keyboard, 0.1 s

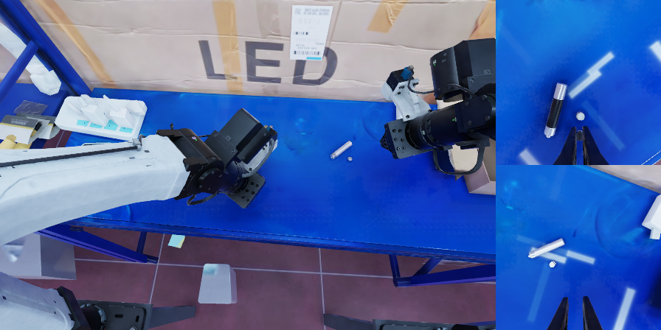R 269 454 286, -10 91 40, 97 0 25, 16. L -18 517 225, 26 93 28, 75 -1 -66, 8. Camera 556, -3 89 46, 100 4 0

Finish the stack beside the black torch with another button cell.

R> x1 L> x3
